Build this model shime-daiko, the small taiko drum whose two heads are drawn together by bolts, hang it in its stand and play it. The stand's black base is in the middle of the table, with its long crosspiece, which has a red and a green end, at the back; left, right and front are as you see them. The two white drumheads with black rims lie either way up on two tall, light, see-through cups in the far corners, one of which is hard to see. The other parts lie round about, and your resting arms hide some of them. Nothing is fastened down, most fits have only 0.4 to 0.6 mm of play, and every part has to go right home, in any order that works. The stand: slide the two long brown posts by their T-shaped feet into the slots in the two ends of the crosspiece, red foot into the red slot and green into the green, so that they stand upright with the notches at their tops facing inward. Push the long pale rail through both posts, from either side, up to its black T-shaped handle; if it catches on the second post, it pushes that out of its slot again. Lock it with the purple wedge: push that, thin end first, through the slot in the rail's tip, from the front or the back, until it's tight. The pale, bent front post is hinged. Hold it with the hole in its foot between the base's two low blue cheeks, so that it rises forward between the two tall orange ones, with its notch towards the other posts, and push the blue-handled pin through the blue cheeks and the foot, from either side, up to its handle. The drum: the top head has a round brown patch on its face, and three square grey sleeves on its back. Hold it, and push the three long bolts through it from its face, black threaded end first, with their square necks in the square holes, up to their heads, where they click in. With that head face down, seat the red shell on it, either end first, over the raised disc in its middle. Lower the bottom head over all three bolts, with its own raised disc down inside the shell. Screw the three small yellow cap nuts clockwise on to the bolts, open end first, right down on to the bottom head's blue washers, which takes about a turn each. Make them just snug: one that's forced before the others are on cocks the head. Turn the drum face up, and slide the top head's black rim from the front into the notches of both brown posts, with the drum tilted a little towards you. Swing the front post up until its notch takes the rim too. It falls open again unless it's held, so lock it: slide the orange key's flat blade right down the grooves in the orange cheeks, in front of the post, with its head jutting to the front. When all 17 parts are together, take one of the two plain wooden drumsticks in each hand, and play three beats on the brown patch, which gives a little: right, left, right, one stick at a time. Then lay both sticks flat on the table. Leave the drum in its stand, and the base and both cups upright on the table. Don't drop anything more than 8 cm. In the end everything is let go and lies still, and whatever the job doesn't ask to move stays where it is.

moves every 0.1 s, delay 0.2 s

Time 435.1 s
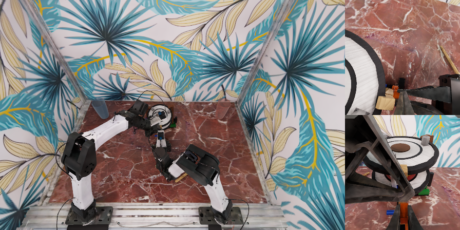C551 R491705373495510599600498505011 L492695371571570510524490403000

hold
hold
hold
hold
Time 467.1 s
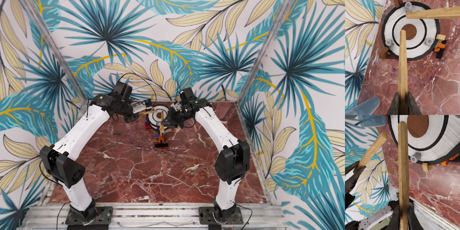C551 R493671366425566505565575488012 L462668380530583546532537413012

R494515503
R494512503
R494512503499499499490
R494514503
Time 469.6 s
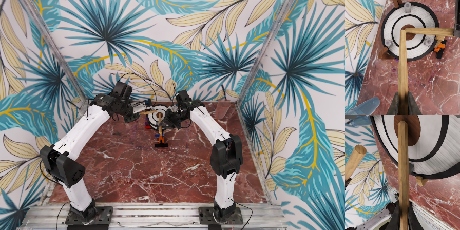C551 R490680369426567500566574486012 L462668380530584546532537413012

R510481495503502501490
R513472492504502502490
R514465489505502502490
R511472491504502502490
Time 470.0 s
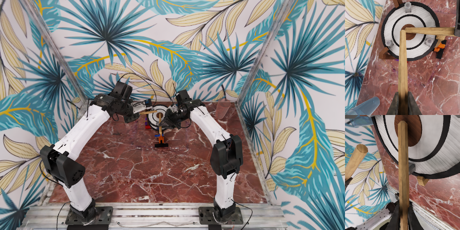C551 R490679369425567501566574486012 L462668380530584546532537413012

R507483493503501501490
R503492496
R503496497
R503496497
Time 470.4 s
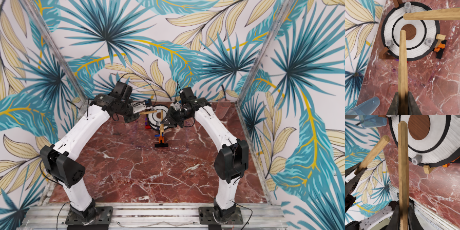C551 R493671367424565504564576488012 L462668380530584546532537413012

R503496497
R503496498
R502497498
R502500499
R501503499
R501504500
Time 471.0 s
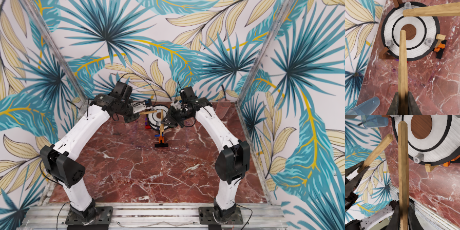C551 R493670367424565505564576489012 L462668380530584546532537413012

R500503500
hold
hold
L502502501
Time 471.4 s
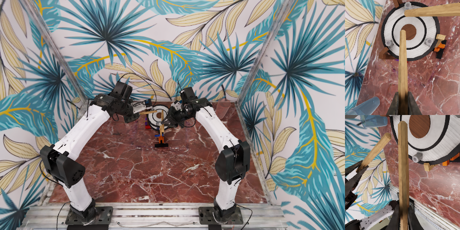C551 R493670366424565505564576488012 L462668380530584546532537413012

L503504502500501501490
L504506502
L505507503
L505507503499501501490
L504506503
L504506503
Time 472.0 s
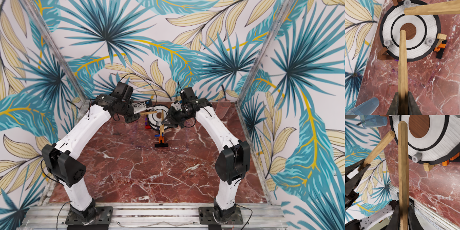C551 R493670366424565505564576488012 L462670381529584545532536412012

L505504503
L505502503501501500490
L506505503
L506507503499501501490
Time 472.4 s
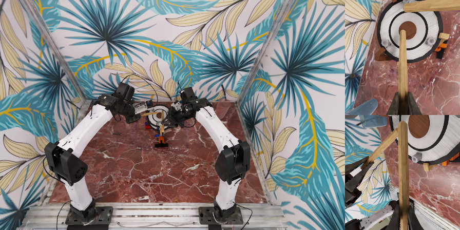C551 R494670366424565505564576488012 L463672382529585544532535412012

L506507502
L506507502
L507504501500501501490
L507503501
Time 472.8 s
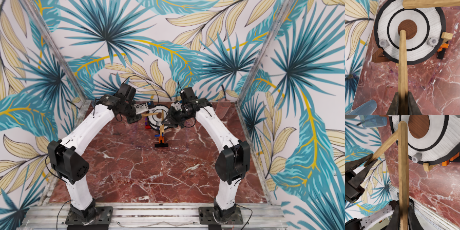C551 R494670366424565505564576488012 L463675383528586543531534411012

L507506501499502501490
L507506502
L507504502
L507503502500501501490
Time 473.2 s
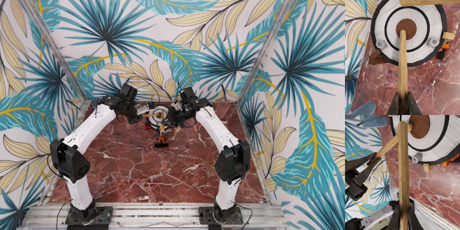C551 R493670367424565505564576489012 L464678383528587541531533411012

L506505501
L505507501
L505510500498501502490
L504513500497501503490
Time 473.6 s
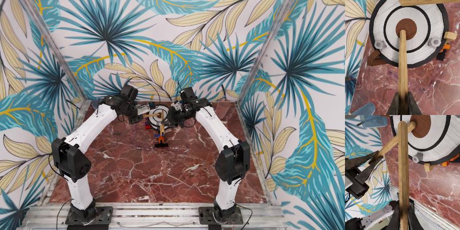C551 R493670367424565505564576488012 L465678384528586542530533411012

L503515499496501503490
L502517499496500504490
L500500500500500500490
L500500500
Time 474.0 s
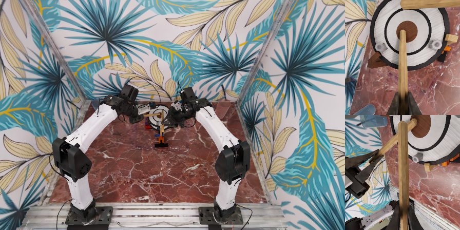C551 R493670367424565505564576488012 L466679385529586542530533411012

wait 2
L496490496501500500490
L491478492503499499490
L488470489504498498490
L485461485506498498490
L487465486505498498490
L490473488504499499490
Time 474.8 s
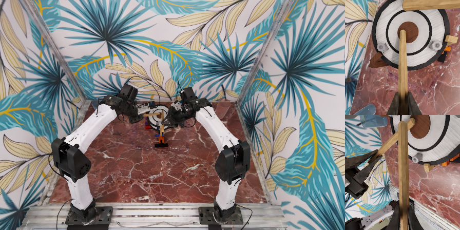C551 R493670367424565505564576488012 L465677385530585543531534411012

L493485491
L494491493
L494491493
L495491494
